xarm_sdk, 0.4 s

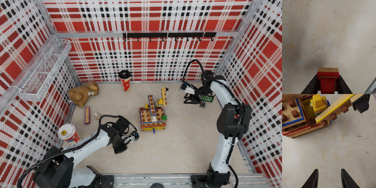R 440 -231 160, 15 55 -82, 96 -26 0, 39. L 177 165 62, 8 -17 -98, -94 -33 -2, 31. Camera -122 57 899, 64 0 -77, -1 -100 -1
right.set_servo_cartesian([440.1, -231.1, 159.9, 179.8, -35.0, 74.8])
right.set_gripper_position(357)
left.set_servo_cartesian([177.5, 164.5, 62.5, -178.6, -11.0, -71.0])
left.set_gripper_position(282)

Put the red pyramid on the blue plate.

right.set_servo_cartesian([439.9, -231.0, 160.0, 179.8, -35.0, 74.8])
right.set_gripper_position(347)
left.set_servo_cartesian([232.8, 118.5, 138.6, -179.9, -10.2, -76.3])
left.set_gripper_position(162)
